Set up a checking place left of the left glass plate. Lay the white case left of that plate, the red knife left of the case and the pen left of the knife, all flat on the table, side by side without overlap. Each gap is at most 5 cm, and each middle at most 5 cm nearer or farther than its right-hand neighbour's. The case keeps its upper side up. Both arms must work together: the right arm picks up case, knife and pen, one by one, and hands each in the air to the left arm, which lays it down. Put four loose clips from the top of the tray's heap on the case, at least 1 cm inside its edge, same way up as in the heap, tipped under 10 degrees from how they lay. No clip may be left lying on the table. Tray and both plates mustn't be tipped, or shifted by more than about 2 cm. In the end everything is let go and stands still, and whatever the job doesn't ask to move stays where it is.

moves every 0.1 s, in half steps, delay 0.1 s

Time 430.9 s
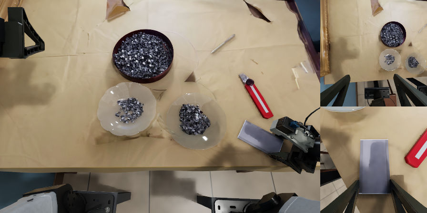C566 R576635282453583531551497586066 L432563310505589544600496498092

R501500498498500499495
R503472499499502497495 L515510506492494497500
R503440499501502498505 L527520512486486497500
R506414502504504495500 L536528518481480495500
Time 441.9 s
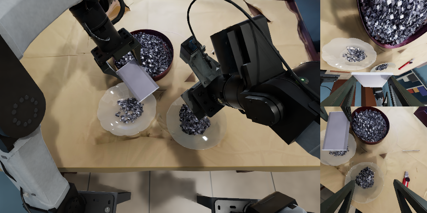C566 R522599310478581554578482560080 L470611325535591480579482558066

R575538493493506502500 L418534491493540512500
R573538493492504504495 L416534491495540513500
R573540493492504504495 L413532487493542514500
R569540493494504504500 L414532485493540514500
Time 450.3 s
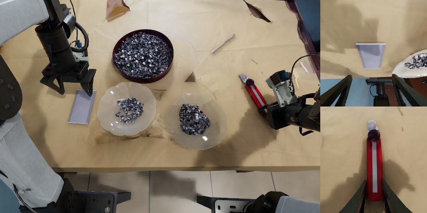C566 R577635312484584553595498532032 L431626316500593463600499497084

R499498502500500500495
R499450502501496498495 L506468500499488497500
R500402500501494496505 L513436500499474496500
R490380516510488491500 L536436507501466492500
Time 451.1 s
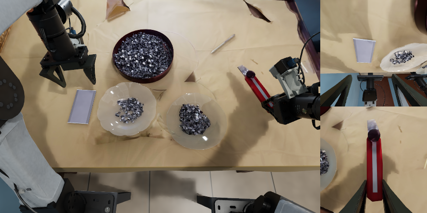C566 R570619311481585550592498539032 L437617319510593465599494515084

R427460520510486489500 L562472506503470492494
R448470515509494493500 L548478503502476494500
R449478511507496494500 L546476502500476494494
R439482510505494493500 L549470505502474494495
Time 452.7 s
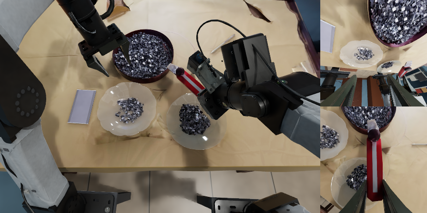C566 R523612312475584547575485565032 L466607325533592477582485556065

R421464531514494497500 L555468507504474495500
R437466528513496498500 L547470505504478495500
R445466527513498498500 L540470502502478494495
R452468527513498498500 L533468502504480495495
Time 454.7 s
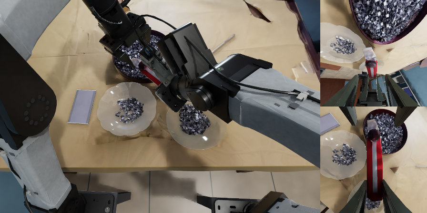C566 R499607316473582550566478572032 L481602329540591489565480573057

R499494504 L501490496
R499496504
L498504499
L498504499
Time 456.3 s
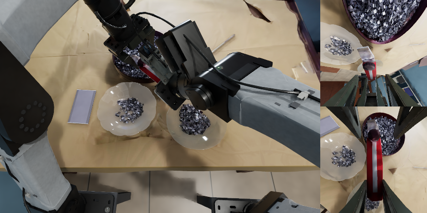C566 R499606316473581552566476571032 L484604329541591491565478572057

L505526491
L507526488
L507522488
L506518489
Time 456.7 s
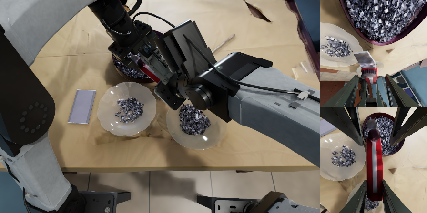C566 R499606316473581552566476571032 L485608329541591490565478573057

L504518489
L504518489
L504514489
L502506490
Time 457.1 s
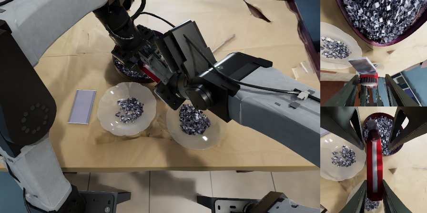C566 R499606316473581552566476571032 L486611329541591490565479573057

L499502491
L498502493
L498502493
L498502493
L498500493
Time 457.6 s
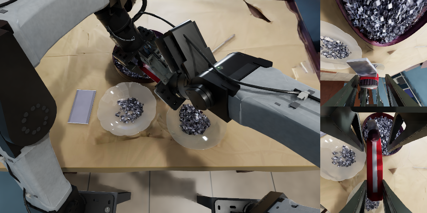C566 R499606316473581552566476571032 L487611328541591490565479573057

L499498496501498498495
L499498497501500498495
L498498499500500500490
L500500500500500500490
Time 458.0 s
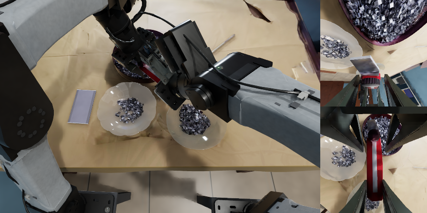C566 R499606316473581552566476571032 L487611327541591490565479573051

L500500500500500500490
L500500500500500500490
L500500500500500500490
L500500500500500500490
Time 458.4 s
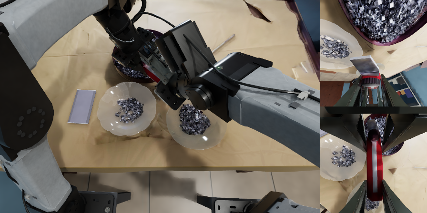C566 R499606316473581552566476571032 L487611327541591490565479573035

L500500500500500500490
L500500500500500500490
L500500500500500500495
L500500500500500500495
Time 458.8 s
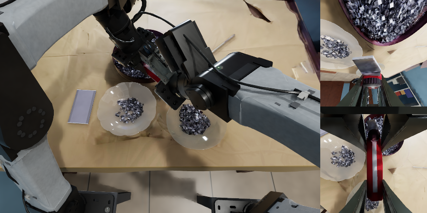C566 R499606317474581552566476571032 L487611327541591490565479573032

L500500500500500500495
L500500500500500500505
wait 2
R499502497499500502524
R499502497499500502524
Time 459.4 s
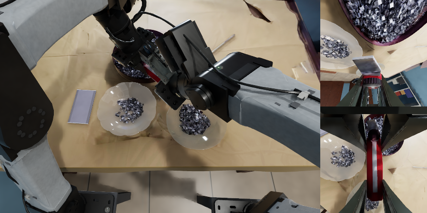C566 R499606317473581552566476571037 L487611327541591490565479573032

R501502496498500499514
R503504497
R503502497
R503502497
R518484481498506499500
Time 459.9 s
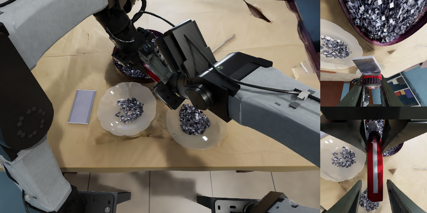C566 R499606317473581552566476571055 L487611327541591490565479573032

R533464463497512501500
R537442458502516505500
R538442478505526508500 L470504495497508501500
R543462499504536506500 L440508491497518503500
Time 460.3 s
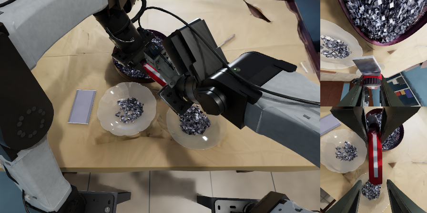C566 R504600311475582551569478569055 L486611327541591490565479573032

R533482508501532503500 L443508494497518503500
R535492532502536505500 L430510500499522502500
R540498553502542505500 L423514495499528504500
R537502550502538505500 L435514497501524504500
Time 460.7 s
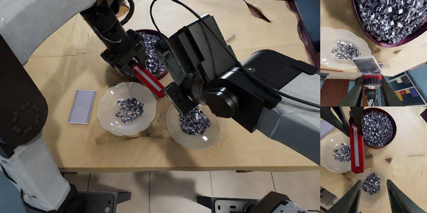C566 R509599313481582553579480558055 L477611325539591483572482567032

R538512552501540503495 L429518502501526504500
R541514558501544504495 L422522497498530506500
R537508550501538503500 L432522499498524506500
R538510552501540503500 L427524503499526508500
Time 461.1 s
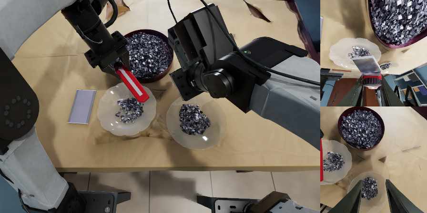C566 R513602320489583555588482545051 L468611324536591480578482560032

R543508558502544505500 L420528496495530507500
R537508550503538503500 L432526499495524507500
R541512551503542503500 L422528503495526507500
R543512558503546503500 L417528499495530509500
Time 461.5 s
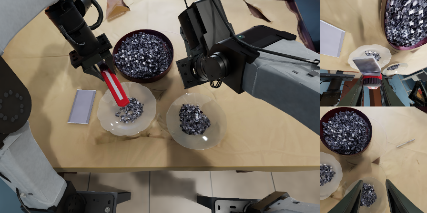C566 R518604327497584555594484530051 L458612322531592476584485551032

R538508552505540504500 L431526502495524507500
R543512552503542503495 L424524504497526508500
R543510556505544504495 L416520501497530508500
R540508549503538503500 L428520504498524506500
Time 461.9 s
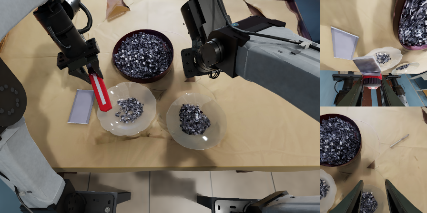C566 R523606337505583555599487510046 L447614320526592471591488540032

R544514548503542503500 L420522503497526508500
R546514555503546503500 L415522499495530509500
R541512545504538501500 L427522501495524507500
R546518544502542501495 L419522500495526509500
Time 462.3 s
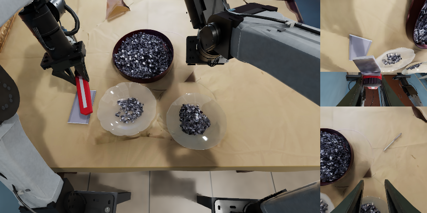C566 R528608344512584554599490494046 L437615320521593469594490532032

R548516550502546501495 L413522498495530509500
R544512544504538501500 L425520500495526507500
R549516546504542501500 L418522498495528507500
R552516551504546501500 L411524497495530509500
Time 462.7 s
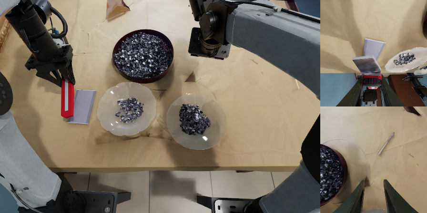C566 R533611351519584551597492477042 L427617319514593467597492521032

R542514543504540499500 L428522499495524507500
R546520543504542499495 L432536500495524507500
R550520548504546501495 L437548504497526508500
R556520561506552502500 L447568500493522506500
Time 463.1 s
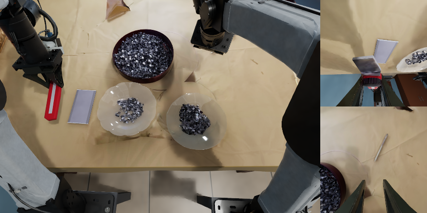C566 R538613360527584547591494458037 L417619319507595468600495509032

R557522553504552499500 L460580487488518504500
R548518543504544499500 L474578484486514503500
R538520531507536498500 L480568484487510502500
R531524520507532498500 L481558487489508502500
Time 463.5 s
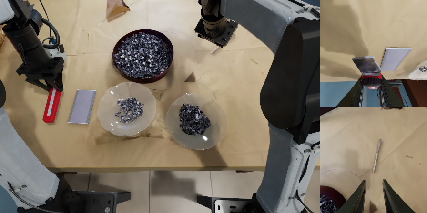C566 R544616367534585541580497441037 L414628319503595467600497501032

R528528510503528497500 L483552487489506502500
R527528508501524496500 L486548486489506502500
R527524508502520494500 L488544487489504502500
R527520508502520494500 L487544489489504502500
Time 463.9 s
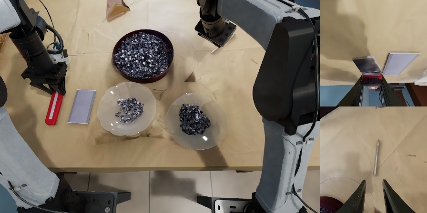C566 R545619368536585539575498434037 L413632319502595467600498499032

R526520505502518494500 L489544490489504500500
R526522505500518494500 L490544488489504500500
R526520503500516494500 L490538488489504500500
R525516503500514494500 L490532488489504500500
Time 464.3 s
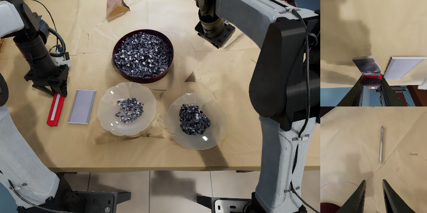C566 R545621369538585538572499430037 L413635319501594467600498499032

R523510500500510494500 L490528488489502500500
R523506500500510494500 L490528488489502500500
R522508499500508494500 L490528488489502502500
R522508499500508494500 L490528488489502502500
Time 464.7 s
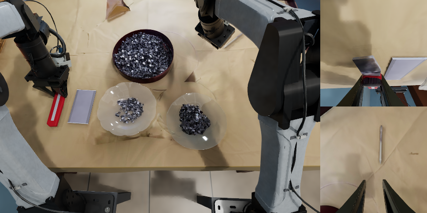C566 R546622370538585537570499429037 L413635319501594467600498498032

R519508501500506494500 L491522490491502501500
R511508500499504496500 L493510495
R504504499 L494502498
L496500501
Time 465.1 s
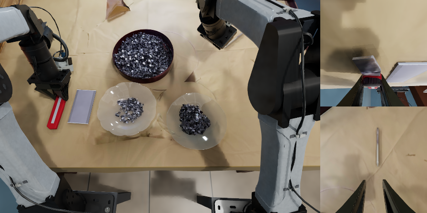C566 R548623369542584536568497427037 L412638318500593463600498497032

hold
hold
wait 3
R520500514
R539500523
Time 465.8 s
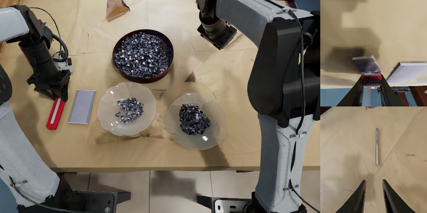C566 R549623370542583536568497426037 L412639317500593462600498497032

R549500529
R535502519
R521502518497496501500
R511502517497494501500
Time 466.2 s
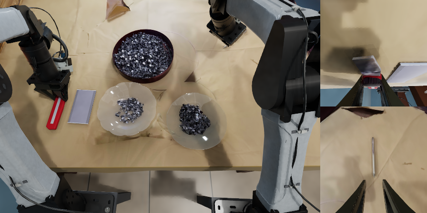C566 R557622373544583535565498424037 L412639317500593462600498497032

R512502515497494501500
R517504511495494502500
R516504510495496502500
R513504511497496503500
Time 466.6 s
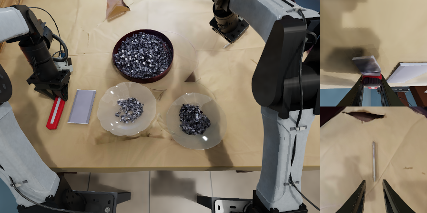C566 R559622376544582535565498424037 L412639318500593462600499497032

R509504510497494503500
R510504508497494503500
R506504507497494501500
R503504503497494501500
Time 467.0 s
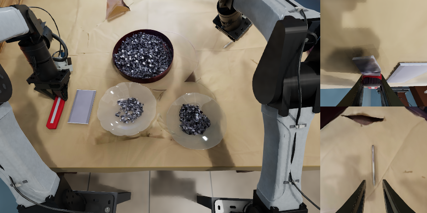C566 R562622377544582535565498424037 L412638318500593463600499497032

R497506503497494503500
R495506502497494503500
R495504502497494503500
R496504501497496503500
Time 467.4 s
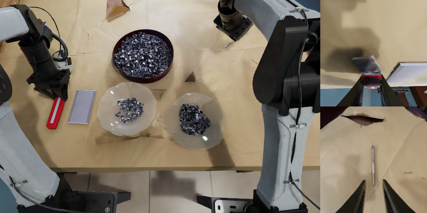C566 R562622378544583535565498424037 L412638318500593463600499497032

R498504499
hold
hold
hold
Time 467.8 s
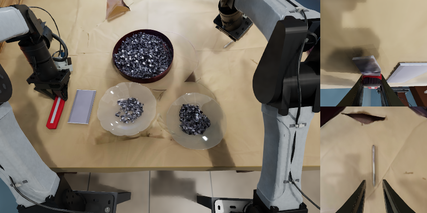C566 R562623378542583535566498425037 L412638318500593463600499497032

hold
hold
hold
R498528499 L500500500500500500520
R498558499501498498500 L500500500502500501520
